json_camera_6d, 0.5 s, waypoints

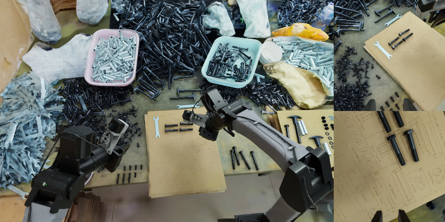R 149 81 817, -21 32 92, 37 -85 38, 20. L -140 105 629, 45 -19 87, 80 52 -30, 34. Camera 870, -1 -48 -88
{"right": {"position": [0.149, 0.081, 0.817], "rotation": [-0.907, -0.416, -0.059, 0.365, -0.850, 0.379], "gripper": 0.020}, "left": {"position": [-0.140, 0.105, 0.629], "rotation": [0.400, -0.830, -0.388, 0.799, 0.524, -0.297], "gripper": 0.034}}

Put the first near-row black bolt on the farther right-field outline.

{"right": {"position": [0.260, 0.161, 0.794], "rotation": [-0.136, -0.990, 0.048, 0.983, -0.128, 0.135], "gripper": 0.020}, "left": {"position": [-0.140, 0.105, 0.630], "rotation": [0.402, -0.830, -0.387, 0.798, 0.525, -0.296], "gripper": 0.034}}
